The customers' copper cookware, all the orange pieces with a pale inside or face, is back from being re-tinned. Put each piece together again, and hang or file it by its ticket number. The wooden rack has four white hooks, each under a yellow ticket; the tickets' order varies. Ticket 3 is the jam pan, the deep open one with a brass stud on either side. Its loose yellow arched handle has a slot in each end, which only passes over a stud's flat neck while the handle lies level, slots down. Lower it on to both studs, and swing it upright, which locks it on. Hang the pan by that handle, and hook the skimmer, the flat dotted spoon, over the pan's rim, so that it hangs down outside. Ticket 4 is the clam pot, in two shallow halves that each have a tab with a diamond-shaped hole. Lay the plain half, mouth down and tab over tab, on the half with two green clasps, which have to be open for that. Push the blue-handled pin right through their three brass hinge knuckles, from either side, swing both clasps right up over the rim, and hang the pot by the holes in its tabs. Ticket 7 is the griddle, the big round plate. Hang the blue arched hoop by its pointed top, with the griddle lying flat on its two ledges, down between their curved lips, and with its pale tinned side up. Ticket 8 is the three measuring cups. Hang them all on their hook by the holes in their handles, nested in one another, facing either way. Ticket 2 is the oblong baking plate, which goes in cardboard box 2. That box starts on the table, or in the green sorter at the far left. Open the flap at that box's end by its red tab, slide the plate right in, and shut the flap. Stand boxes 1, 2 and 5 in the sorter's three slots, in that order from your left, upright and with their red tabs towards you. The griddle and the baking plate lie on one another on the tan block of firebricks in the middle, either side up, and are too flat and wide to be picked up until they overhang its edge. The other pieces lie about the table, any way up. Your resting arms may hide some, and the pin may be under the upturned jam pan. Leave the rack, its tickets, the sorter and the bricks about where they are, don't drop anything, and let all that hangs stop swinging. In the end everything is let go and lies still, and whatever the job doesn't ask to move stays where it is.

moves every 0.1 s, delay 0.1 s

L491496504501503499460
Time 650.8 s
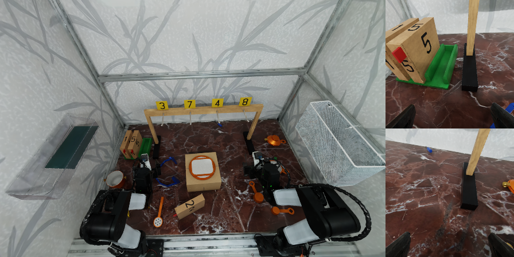C549 R579705363490543590598490516091 L432699358477534591597510521091

L482492508502505498460
L474492510503508498467
L473492511504510498486
L477491513505513498493
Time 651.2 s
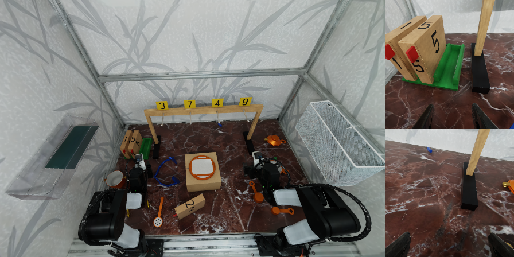C549 R579705363490543590598490516091 L423700358479536591598507520039

L479490514506515498500
L481487514508515499500
L484486513508515499500
L489486512508514500500
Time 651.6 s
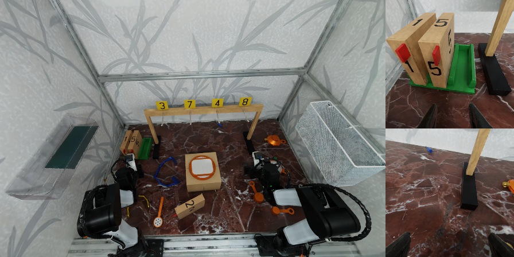C549 R579705363490543590598490516091 L413701360488535593599502512039

L492486511507512501500
L494487510507510501500
L494489508506508501500
L493490507506507501500
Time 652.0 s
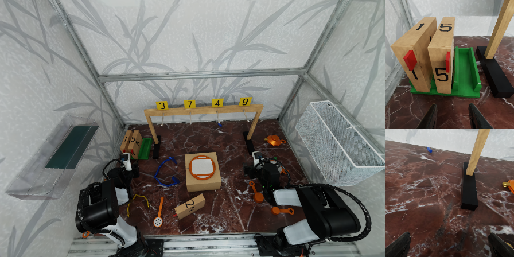C549 R579705363490543590598490516091 L410701362496532594600499505039

L492490507505506502500
L491489507505506502500
L490490507505505502500
L492491506504503502500
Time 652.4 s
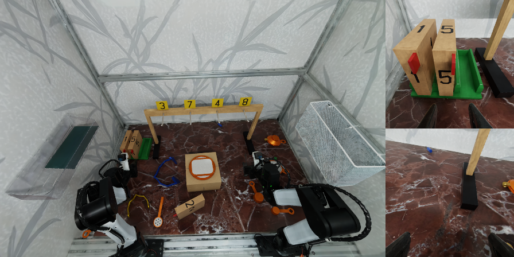C549 R579705363490543590598490516091 L407700362500530595600498501039

L497493505504503502500
L499492504504503502500
L499492504504502502500
L498492504503502502500
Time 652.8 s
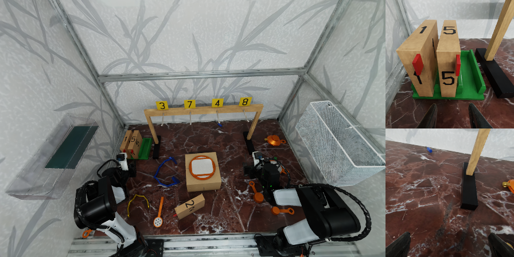C549 R579705363490543590598490516091 L407700363501530595600498499039

L497492504503501502500
L497492503503501502500
L498495502
L499497501
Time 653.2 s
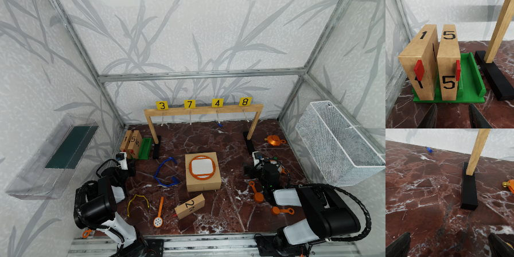C549 R579705363490543590598490516091 L407699363502528596600499498039

hold
hold
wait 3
L500500510
L500500519501501501500
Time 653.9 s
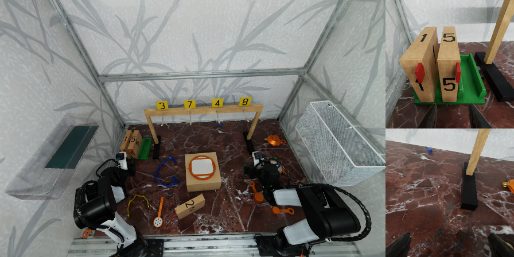C549 R579705363490543590598490516091 L406698364502527596600500498039

L501501518
L503505517
L504507515
L503507514
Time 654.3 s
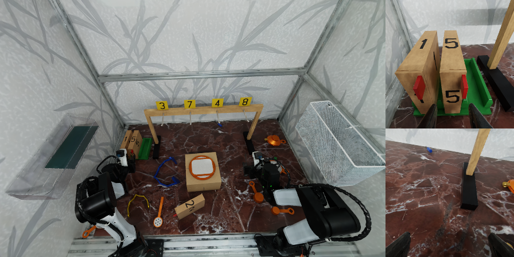C549 R579705363490543590598490516091 L406698370503526596600501496039

L502506513
L502504510
L502503511
L502503510
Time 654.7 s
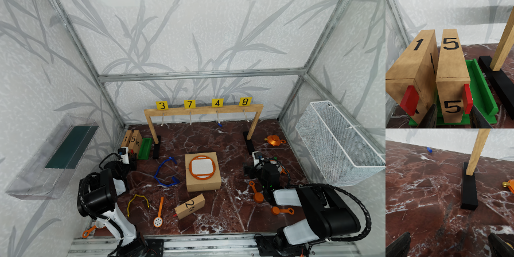C549 R579705363490543590598490516091 L406700374503526596600502496039

L502504509
L503505509
L503504508
L503503506
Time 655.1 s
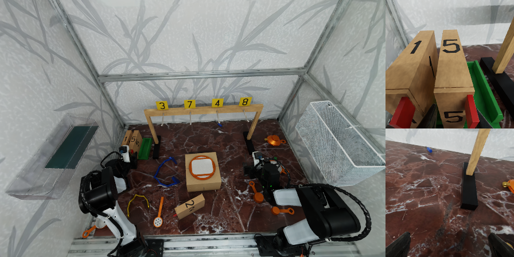C549 R579705363490543590598490516091 L406701376503526596600502496039

L502502503
L502503502
L502503501
L502503501
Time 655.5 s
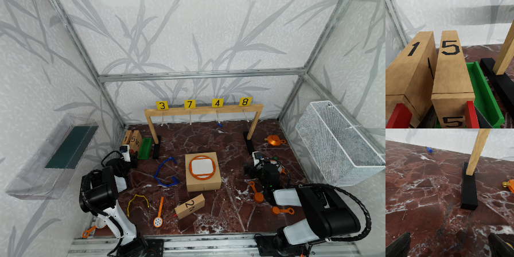C549 R579705363490543590598490516091 L406701377503526596600502496039

L501503501
L501502501
hold
hold
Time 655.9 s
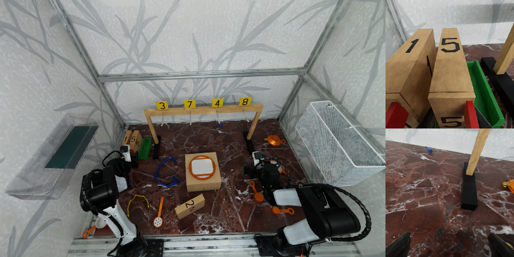C549 R579705363490543590598490516091 L406701377502527596600501497039

hold
hold
L500499500500500500461
L500499500500500500461
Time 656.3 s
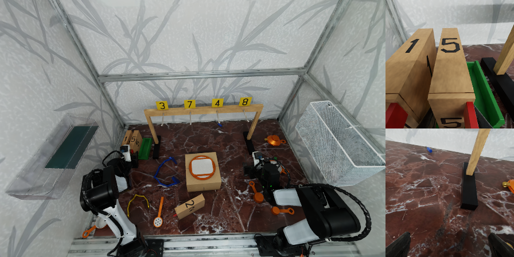C549 R579705363490543590598490516091 L406701377502527596600501498027

L500500500500500500474
L500499500500500500473
L500499500500500500473
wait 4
L501484497
L502469495
L503455495
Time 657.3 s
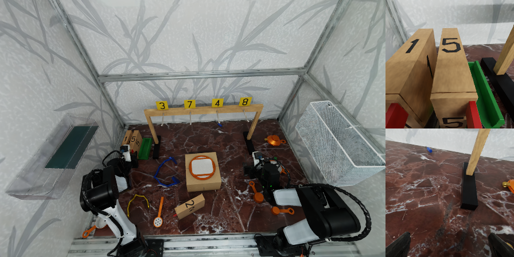C549 R579705363490543590598490516091 L407700377502529596600500498028

L502445496
L502444498
L501447499
L498451500
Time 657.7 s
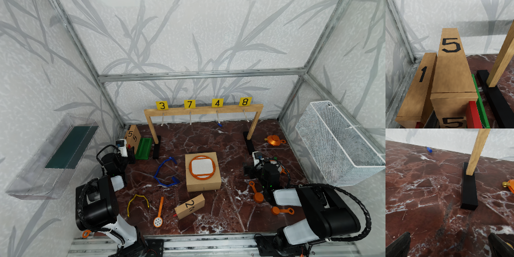C549 R579705363490543590598490516091 L407683376502527596600501498028

L496452500
L506466499
L519479496501502499490
L527501493
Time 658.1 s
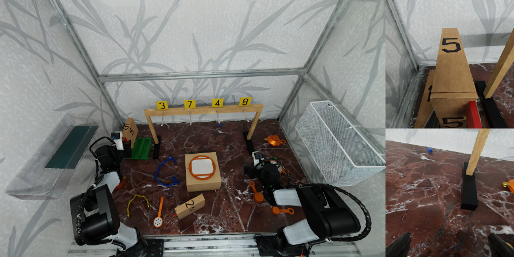C549 R579705363490543590598490516091 L407673377502527596600501498028

L531516492501501498490
L522517492
L512513495505499500490
L505506500508498502490
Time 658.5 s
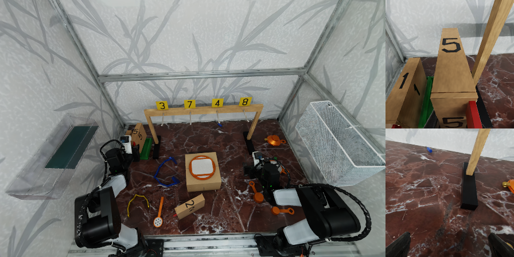C549 R579705363490543590598490516091 L418681374506532594600497495028

L503508501508499502490
L502505501507499501490
L501501501507499501490
L498498502507499502490
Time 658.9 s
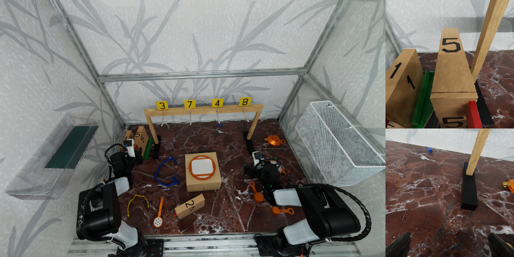C549 R579705363490543590598490516091 L418687374505531595600497496028

L498499501507499502490
L498502501506500502490
L498502500505500502490
L497500500505500502490
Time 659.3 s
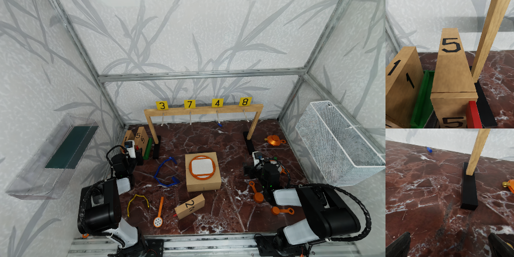C549 R579705363490543590598490516091 L418690374504530595600497497028

L498499500505500502490
L498499499505500502490
L499498499505500502490
L499496499505500502490
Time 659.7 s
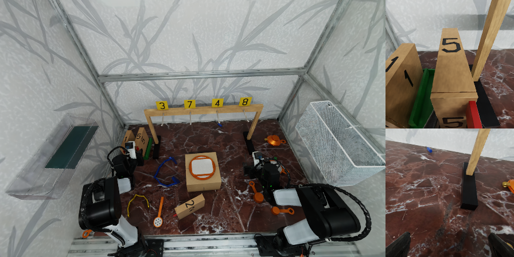C549 R579705363490543590598490516091 L418692375504530595600498497028

L499494499505500502490
L499493499504500502490
L499494499504500501490
L499495499504500501490
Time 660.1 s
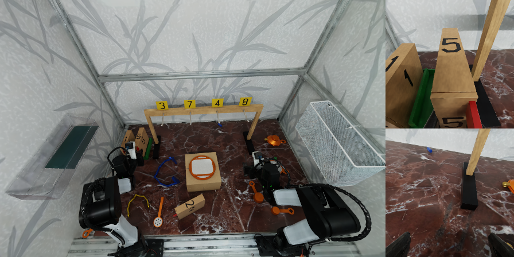C549 R579705363490543590598490516091 L418692375504529596600498496028

L499495499503500501490
L499496500
L499498500
hold
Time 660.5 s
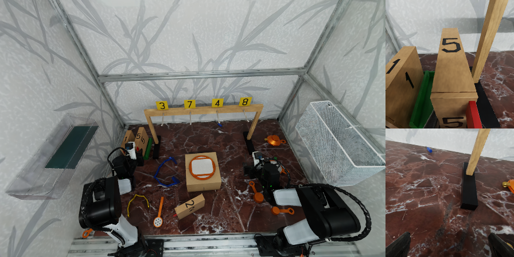C549 R579705363490543590598490516091 L418691375504526596600499496028

hold
hold
hold
L499507500
L500512501
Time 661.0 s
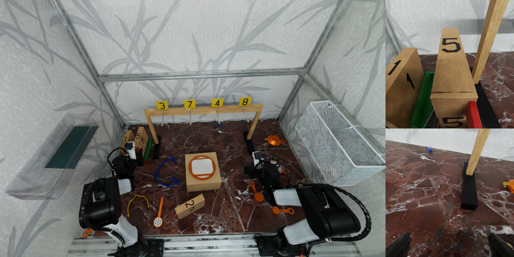C549 R579705363490543590598490516091 L418691375503526597600499497028

L502517502
L503517502
L503509503
L503505504
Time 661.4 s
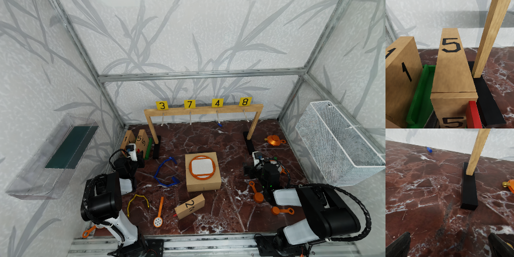C549 R579705363490543590598490516091 L418697374504528596600498497028

L503503505503501501490
L502505505
L502503504
L503502504
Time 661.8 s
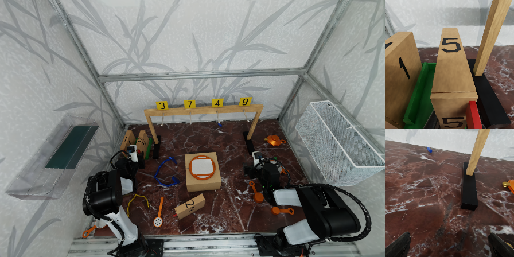C549 R579705363490543590598490516091 L417700375504528596600498497028

L503501505
L503504505
L503505505501501501490
L503501505
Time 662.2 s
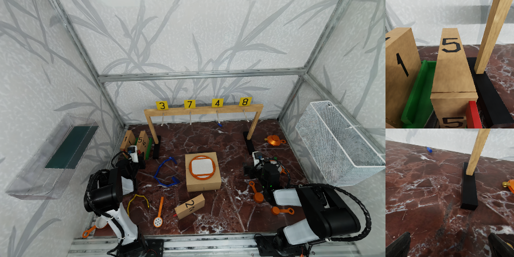C549 R579705363490543590598490516091 L417701375503526596600499497028

L503500504
L503500504
L503500504
L503500504
L503500504
L502500504
L502500503
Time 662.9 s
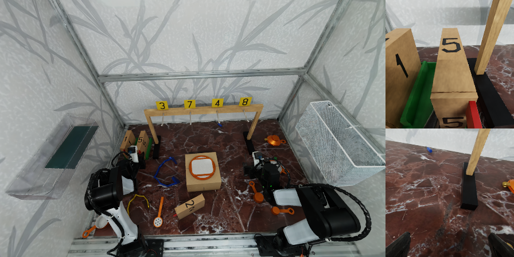C549 R579705363490543590598490516091 L418701376504526597600499496028

hold
hold
hold
R489496491499493500469 L500500500499500500514
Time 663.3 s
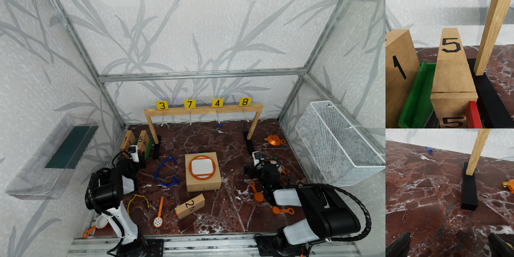C549 R579705363490543590598490516091 L418701377504525597600499496028

R479492482499486500469 L500500500499500500510
R470485475499479499484 L500500499499500500508
R464480473498474499500 L500502498
R470488479497479499500 L500503497
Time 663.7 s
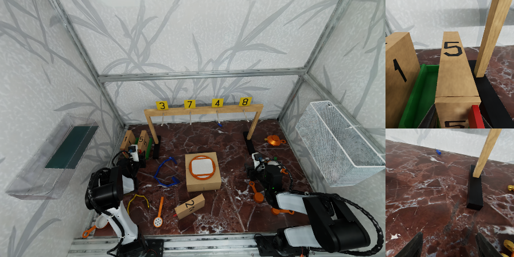C549 R574699358478542588595490528061 L418700377504525597600500496037

R469491478495477498500 L500503497
R467490477494476498500 L500503497
R472489482496480498500 L500502498
R469478484498478499500 L499497487
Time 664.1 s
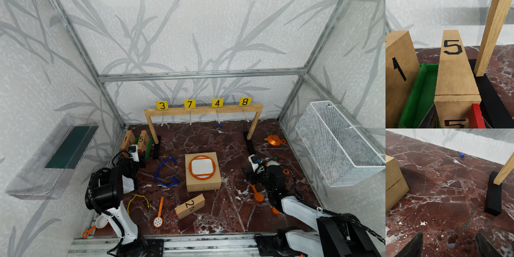C549 R567695352462545581588490546061 L418701377504526597600500496037

R467477482497475498500 L498491477
R472482484497479499500 L499491479
R469480480498477499500 L496493477501499500500
R466483474496475499500 L496499474
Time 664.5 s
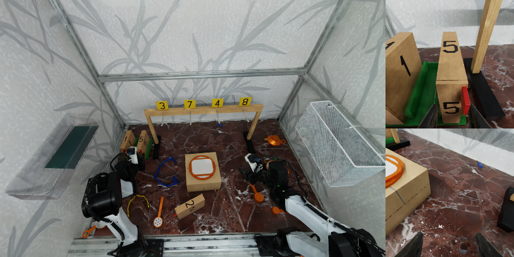C549 R560689349449546573578490561061 L418698371503525597600500497037

R472486478497479499500 L497503477
R471482477498477499500 L497497489
R469483474498475499500 L499494499
R463481471497471499500 L500495500
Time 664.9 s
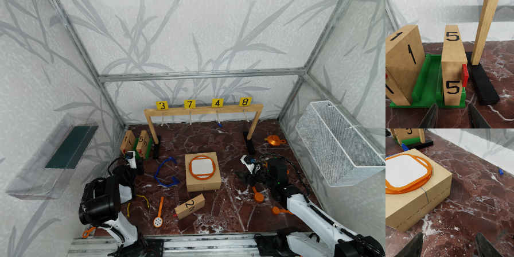C549 R552686343436549559564492576061 L418699366503528596600499498037

R460480469498470500500 L499495500
R460485468497469500500 L499495500
R460492467496469500500 L499496500
R461498467495469500500 L499497500
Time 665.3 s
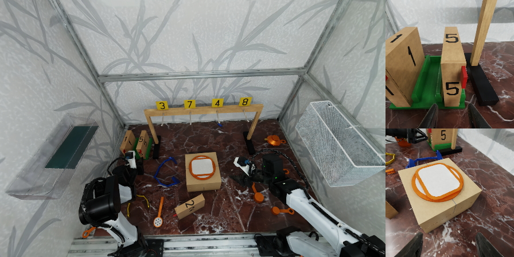C549 R541680336423550539541492591061 L417699366503526596600499497037

R462499467496469500500
R463501467497469500500
R464501467498470501500
R465502468498471501500 L500502499
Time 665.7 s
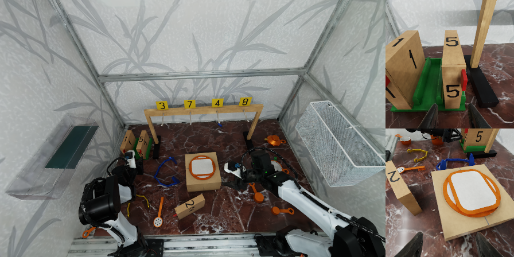C549 R529682328416552514513495599061 L417698366503525597600500497037

R467502469497472501500
R469501471497472502500
R471501471497473502500
R481499476497480502500
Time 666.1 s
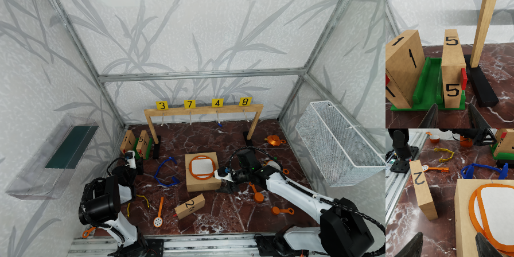C549 R519684321416553491487497599061 L417698366503526597600500497037

R483498477497482502500
R485498479497484502500
R483498480497484502500
R488498483496488501500
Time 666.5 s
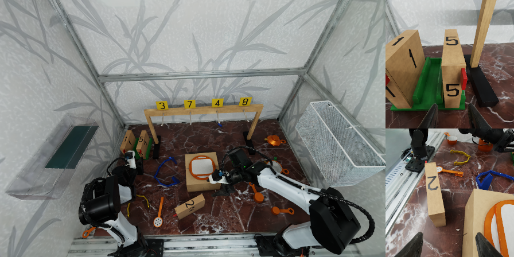C549 R514686317418553479473497596061 L417698366503526597600500497037

R491498485496489501500
R491498486496490502500
R490499487496490502500
R491499486496490501500
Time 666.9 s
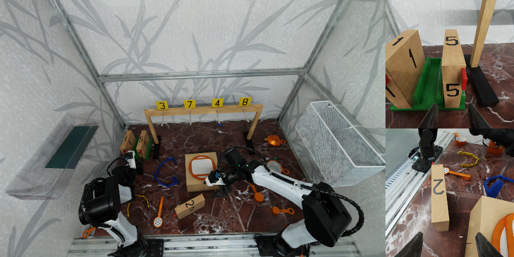C549 R512687315420553472466498594061 L417698366503526597600500497037

R491498487496490501500
R491497487496490502500
R492498487495491502500
R495498488495493501500
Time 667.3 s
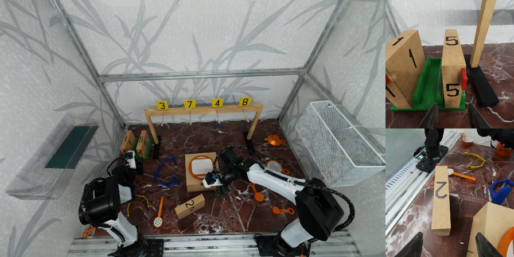C549 R509687314422553467460497591061 L417698366503526597600500497037

R497496489495495501500
R498495490496496501500
R498495491496497501500
R498495491496497502500
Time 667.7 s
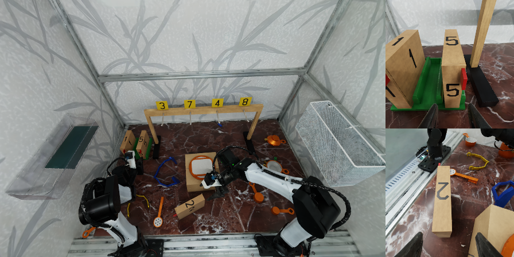C549 R509688313423554466458497591061 L417698366503526597600500497037

R498495491496497501500
R499495493496497501500
R499496495497498501500
R500499498
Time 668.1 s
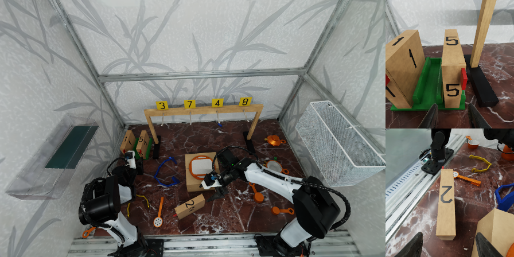C549 R508686312423552463456499590061 L417698366503526597600500497037

R501501498
R501502500
hold
hold
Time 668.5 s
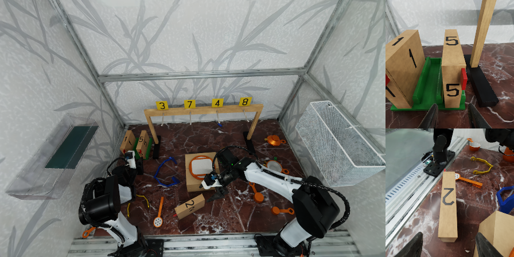C549 R508686311423551462456500590061 L417698366503526597600500497037

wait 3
R490504497
R481507493
R478509492
R481513493
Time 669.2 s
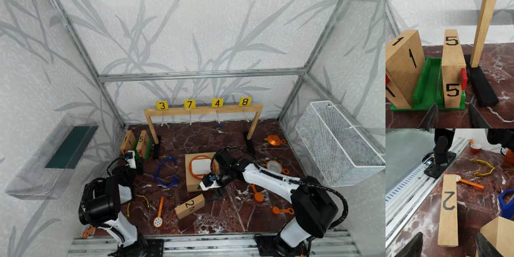C549 R504687308423550459453500588061 L417698366503526597600500497037

R487515497500503498500
R490515498501503497500
R491514498501503498500
R492513499501503498500
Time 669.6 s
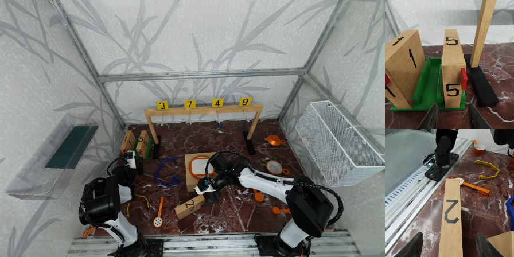C549 R500690306424550459453501588061 L417698366503526597600500497037

R494512500501503498500
R494511500501503498500
R494511500502503498500
R494511499501503498500
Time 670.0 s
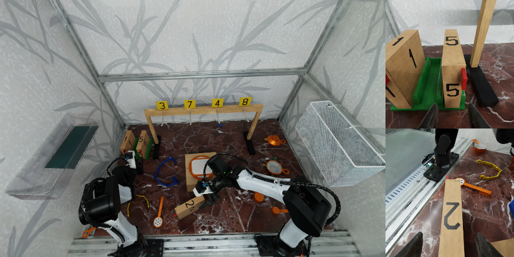C549 R499691305424549459453501588061 L417698366503526597600500497037

R495510501501503498500
R497508502501503498500
R498506503502503498500
R499506503502503498500
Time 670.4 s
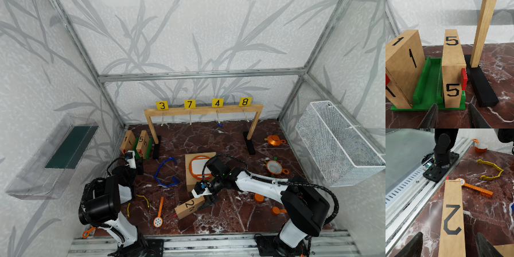C549 R498692304423549459453501588061 L417698366503526597600500497037

R500506502501503497500
R500506502501503497500
R500505501501502498500
R500503501
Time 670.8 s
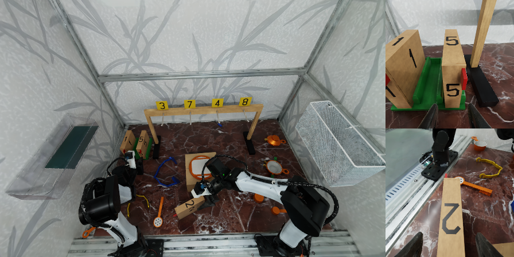C549 R498694304424551460455501589061 L417698366503526597600500497037

hold
hold
hold
hold
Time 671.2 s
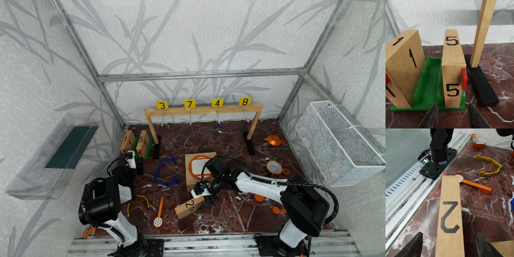C549 R498694305424552462456501590061 L417698366503526597600500497037

hold
R500499500500500500460
R500499500500500500460
R500499500500500500460
R500499500500500500473
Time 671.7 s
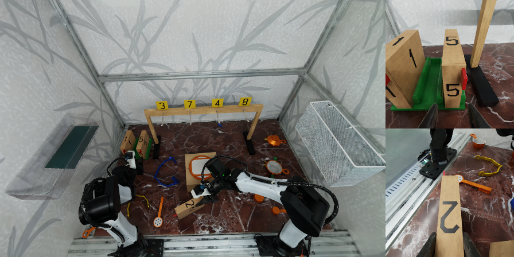C549 R498694305424552462456501590027 L417698366503526597600500497037

R500499500500500500473
R500499500500500500473
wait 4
R503485496
R507470493
R507470493
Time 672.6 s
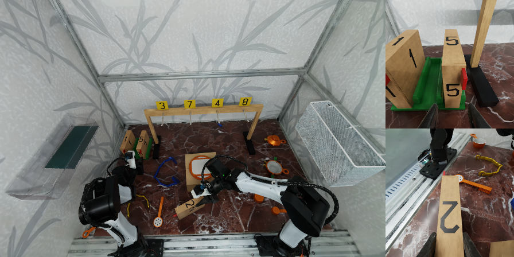C549 R499693304424553461456503590027 L417698366503526597600500497037

R505459498
R503454502
R502462503
R502459507504499501490 L509496493500504501523
